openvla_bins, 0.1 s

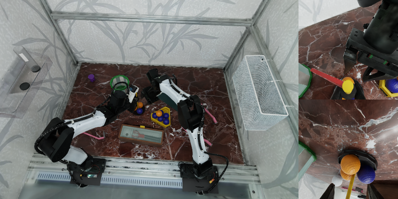R -31 11 1039, -50 47 72, 54 83 -17, 43. L -76 -5 964, 53 -33 78, 79 53 -31, 17. Camera 972, 0 -51 -86

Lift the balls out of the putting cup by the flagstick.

128 128 128 128 128 128 150 128 128 128 128 128 128 122
